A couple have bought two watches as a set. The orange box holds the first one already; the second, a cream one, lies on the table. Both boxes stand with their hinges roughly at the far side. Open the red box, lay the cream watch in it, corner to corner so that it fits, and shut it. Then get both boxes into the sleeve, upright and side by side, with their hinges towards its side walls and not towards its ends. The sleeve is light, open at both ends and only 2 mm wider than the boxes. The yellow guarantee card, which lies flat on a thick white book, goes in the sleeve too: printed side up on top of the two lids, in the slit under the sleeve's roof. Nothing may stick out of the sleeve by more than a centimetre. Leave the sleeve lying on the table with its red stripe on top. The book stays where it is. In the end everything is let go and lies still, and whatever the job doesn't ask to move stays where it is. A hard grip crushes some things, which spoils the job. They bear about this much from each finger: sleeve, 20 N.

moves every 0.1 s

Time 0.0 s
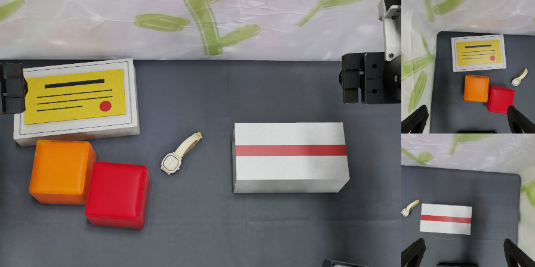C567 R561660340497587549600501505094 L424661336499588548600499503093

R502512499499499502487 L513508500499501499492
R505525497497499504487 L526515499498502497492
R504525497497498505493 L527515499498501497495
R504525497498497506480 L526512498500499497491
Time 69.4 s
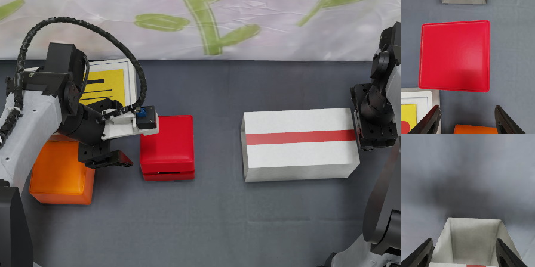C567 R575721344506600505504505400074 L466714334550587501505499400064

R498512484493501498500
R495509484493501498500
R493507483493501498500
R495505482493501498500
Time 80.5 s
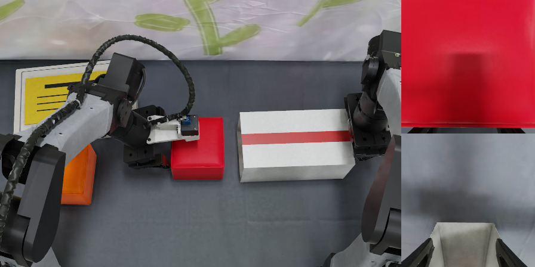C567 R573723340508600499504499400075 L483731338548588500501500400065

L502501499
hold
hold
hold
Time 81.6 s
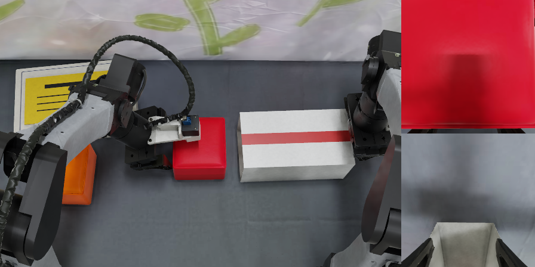C567 R573723340508600499504499400075 L484731338550587499501498400065

L510501500
L513501501
L515501501
L515499503
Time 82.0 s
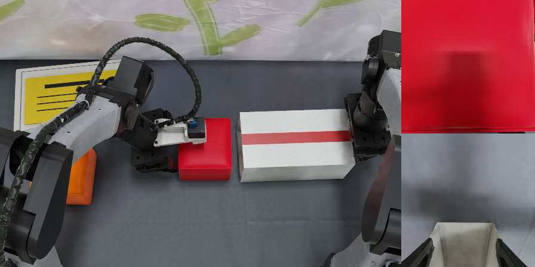C567 R573723340508600499504499400075 L487732336550587497500496400065

L514497505
L514497507503499501500
L514497507503499501500
L514497508503499501500
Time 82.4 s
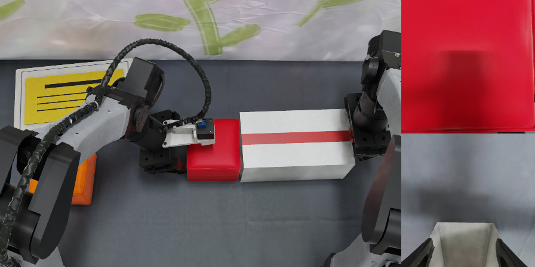C567 R573723340508600499504499400075 L490732336550586496500495400065

L513497508504499501500
L512497508504499501500
L511497509504498501500
L513497509504498500500
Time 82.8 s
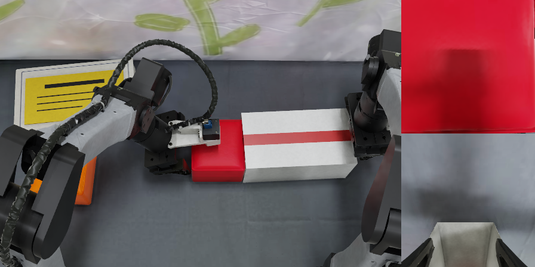C567 R574723341509600499504499400075 L492732335549587496500495400065

R498501499 L515497509504498500500
R497501499 L516496509505499499500
R497501499 L515496510505499499500
R496501499 L514495510505500498500
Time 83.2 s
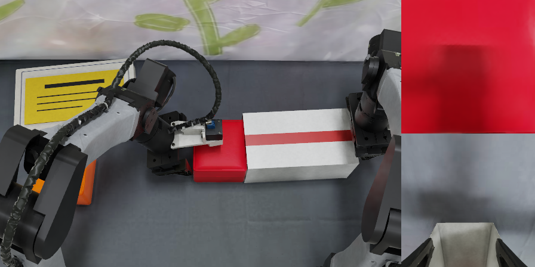C567 R575723340511599499504499400075 L493732335547588496502494400065

R496501499 L514495510505500498500
R496501499 L514495510505500497500
R496501499 L514495510505500497500
R496501499 L514495510505500497500
R496501499 L514495510505500497500
R496501499 L514495510505500497500
R496501499 L513495510505500497500
R496501499 L514495510505500497500
R497501499 L507495510505500497500
R497501499 L502495510505500497500
R497501499 L498495510505500497500
R497501499 L498495510505500497500
R497501499 L497495508505501498500
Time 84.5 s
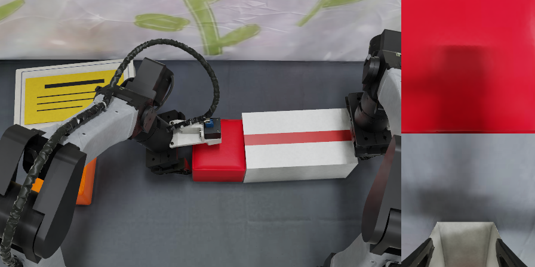C567 R574723341509600499504499400075 L492732336548588496503494400065

R499501499 L495495507505501498500
L493496506505501499500
L491496505505501499500
R502501498 L489496505505501500500
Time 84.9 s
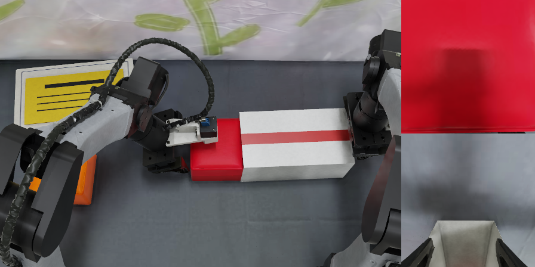C567 R573723341506600500504500400075 L491732336550587496502495400065

R504500498499500497500 L490496504504501500500
R504500498499500497500 L493495504504501501500
R504500498 L495495502504501501500
R504500498 L496495502504501501500
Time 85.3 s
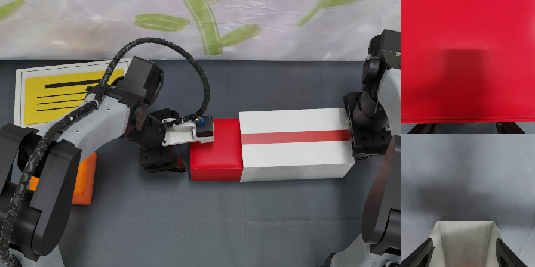C567 R573723341506600500504500400075 L490732337550586497502495400065

R504500498 L496495502504500501500
R504500498 L496495502504500501500
R503500499 L496495502504500501500
R503500500 L497495504504500501500
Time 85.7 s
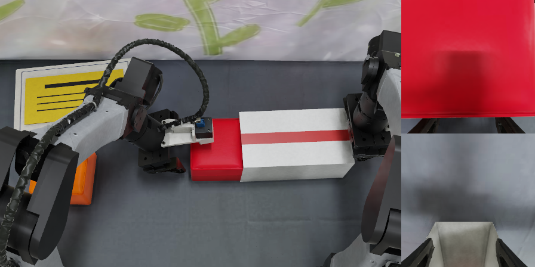C567 R573723340507600499504498400075 L489731336551586498501497400065

R502500501 L497498504
R502500501 L497501503
L498502502
hold
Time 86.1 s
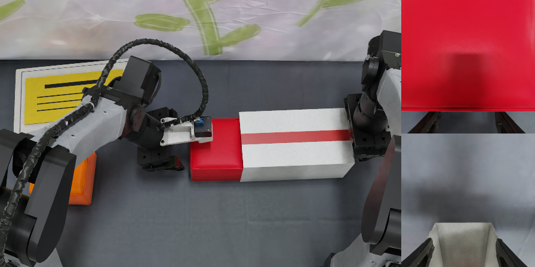C567 R573723340508600499504498400075 L489731337550587500501499400065

hold
hold
hold
L489494499
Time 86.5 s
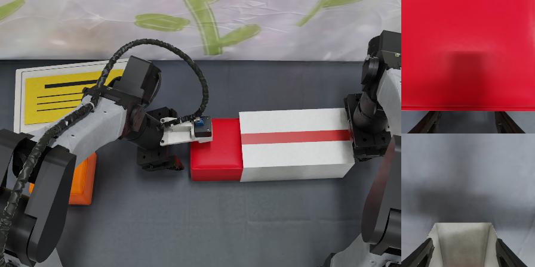C567 R573723340508600499504498400075 L489731338549587500501499400065

L477487499
L473469498499498500500
L477454494498496500500
L494455489496490501500
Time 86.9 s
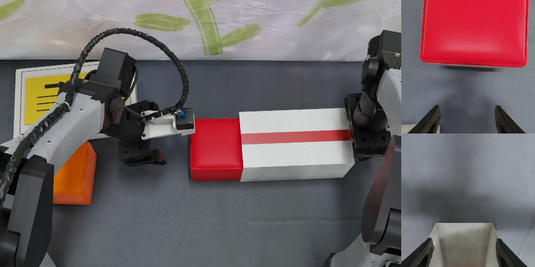C567 R573723340508600499504499400075 L481725338549587503506500400065

L505464487495484502500
L511479485493477503500
L514488485491473504500
L513493487491470504500
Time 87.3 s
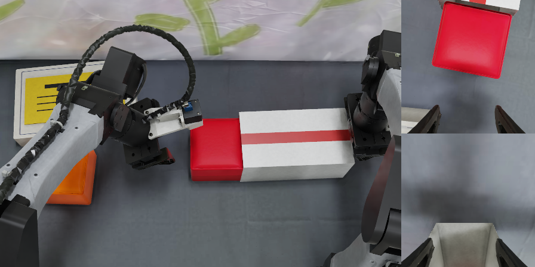C567 R573723340508600499504499400075 L484714334546589509523498403065

L512493491492468504500
L512493493494467504500
L512492494495466504500
L512494495495466504500
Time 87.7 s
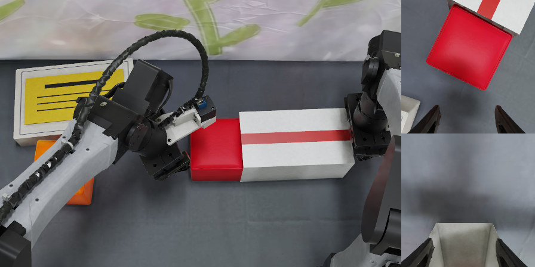C567 R573723340508600499504499400075 L489712330538591515548495412065

L512495495495466503500
L512496496496466503495
L512495497497466503495
L513494497498466503500
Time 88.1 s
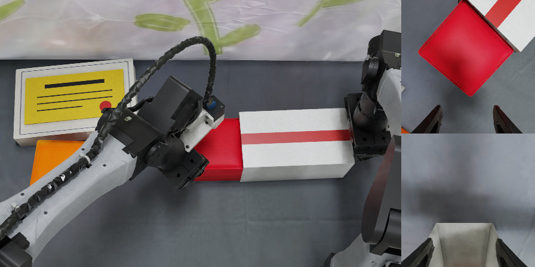C567 R573723340508600499504499400075 L494713327529594520570493429061

L513494498498465504500
L514497498498465504500
L513502497497465505500
L511507496496465505500
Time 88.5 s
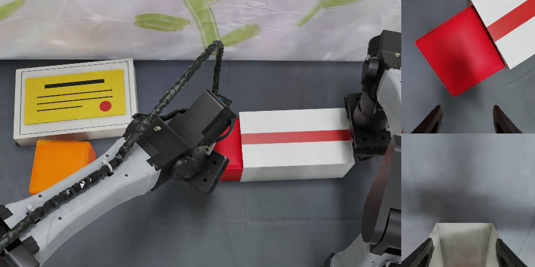C567 R573723340508600499504499400075 L499711324522595524585494448060

L510507495496465505500
L511507495497466505500
L511506495497466506500
L511511494497467506500
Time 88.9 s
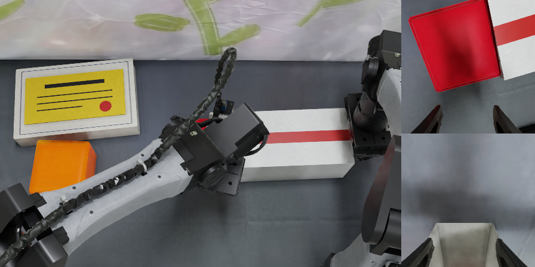C567 R573723340508600499504499400075 L505714321510597523597495478060

L509516494497467506500
L503522496499475506500
L499524499500483505500
L497522502501490504500
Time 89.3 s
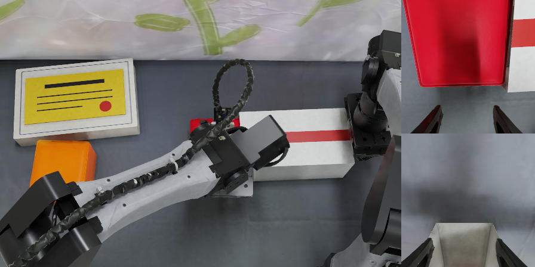C567 R573723340508600499504499400075 L507719320502598521600498498060

L497521503502494503500
L497520502502496503500
L498517505502497503500
L498514508502497503500
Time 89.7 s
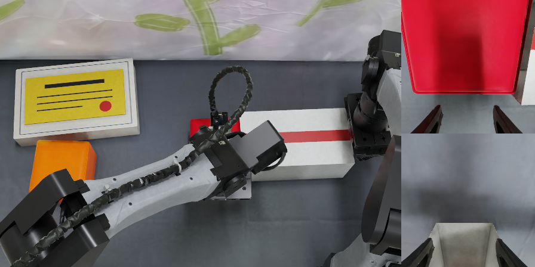C567 R573723340508600499504499400075 L507723320502598522600498501060

L499512510502498503500
L498510510501498504500
L496509512501498504500
L496507510501498504500
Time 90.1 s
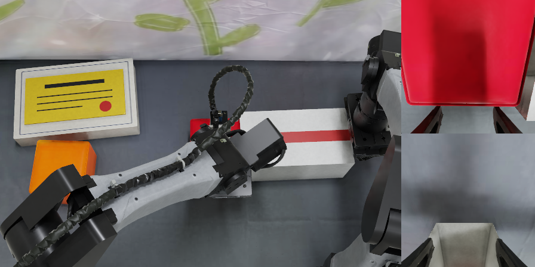C567 R573723340508600499504499400075 L507725321501598521600498503060

L498504508502499503500
L500502506502500503500
L500502506502500503500
L500502506502500503500
L500502506502500503500
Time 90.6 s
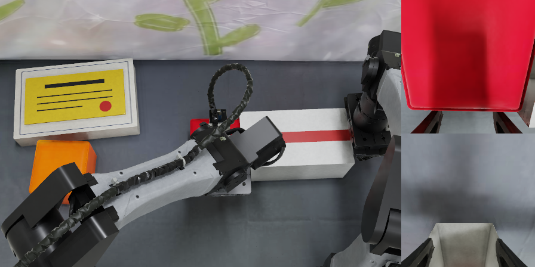C567 R573723340508600499504499400075 L506725322501598522600499503060

L500502505
L499502503
hold
hold
hold
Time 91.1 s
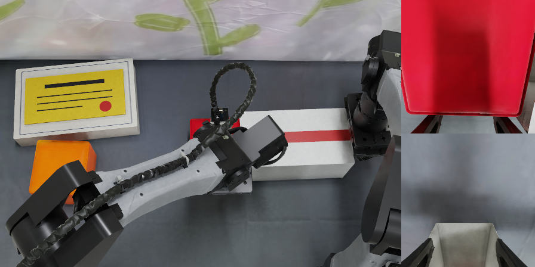C567 R573723340508600499504499400075 L507726323499597523600500503060

L499501502
L499500503
L499500503
L499500502
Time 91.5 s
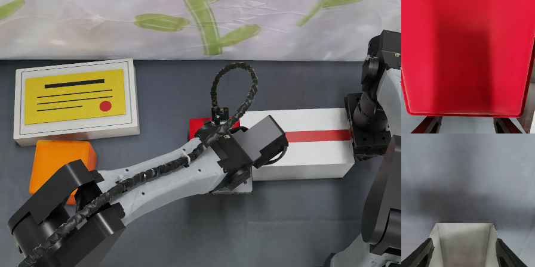C567 R573723340508600499504499400075 L507726323498597523600501503060

L499500502
L499500502
L499500502
hold
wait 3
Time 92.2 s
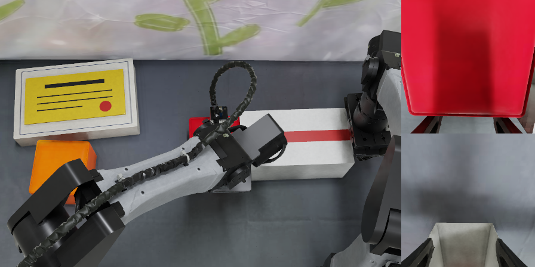C567 R573723340508600499504499400075 L506726324498597523600501503060

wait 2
L501500495
L502500489
L501500485
L501500481
L500487483
L500471487
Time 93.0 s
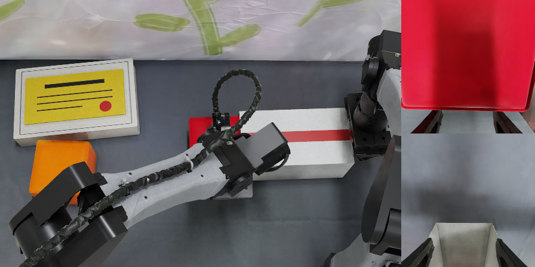C567 R573723340508600499504499400075 L507727321497597523600502503060

L497459494501505497500
L496452499502510496500
L492462501502518496500
L489475502502523497500
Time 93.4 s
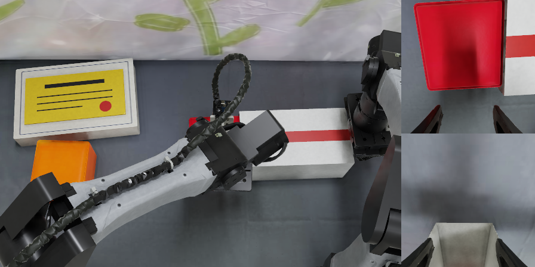C567 R573723340508600499504499400075 L506715323503596527600499495060

L489487502501527498500
L489495499500530498500
L494497501501531496500
L497496502502532494500
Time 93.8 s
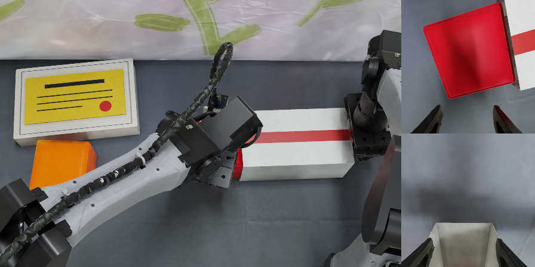C567 R573723340508600499504499400075 L500715326508596526596500472060

L500494503503532492500
L501493503503533492500
L502493504504533492500
L502493503504533491500
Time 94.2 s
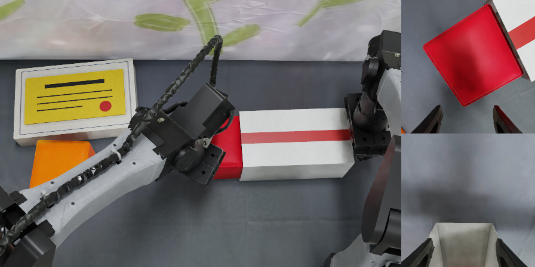C567 R573723340508600499504499400075 L496715329517595525585498448060

L503494503504533491500
L503493502504533491500
L504492502504534491500
L504492501504534491500
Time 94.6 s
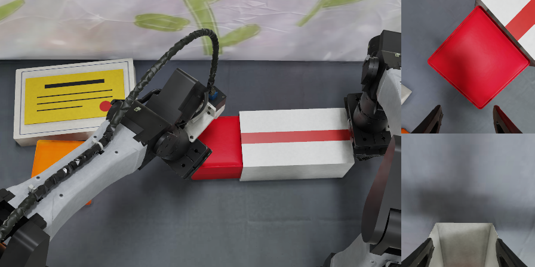C567 R573723340508600499504499400075 L493715333526594521569497428060

L503493501504534490500
L504494501504534490500
L504494501504535490500
L505496500503535491500
